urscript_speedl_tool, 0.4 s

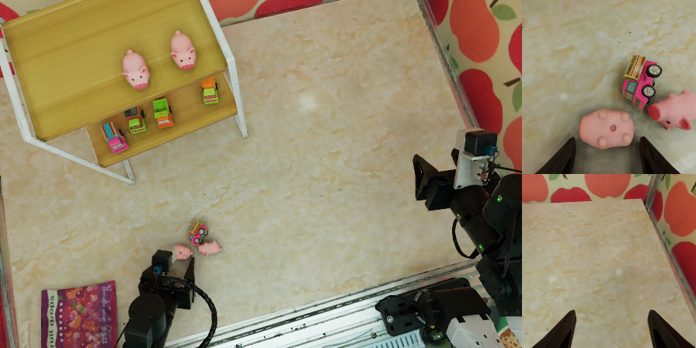R 318 588 137, -10 57 81, 99 -1 13, 70. L -182 753 -55, 9 67 74, 99 0 -13, 60. Camera 769, 0 98 19, 100 0 0

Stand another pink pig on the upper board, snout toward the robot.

speedl(in_tool([0.000, 0.000, 0.000, 0.00, 0.00, 0.00]), a=5) # right
rq_move(67) # right
speedl(in_tool([-0.020, -0.001, 0.021, 0.01, -0.06, -0.01]), a=5) # left
rq_move(93) # left
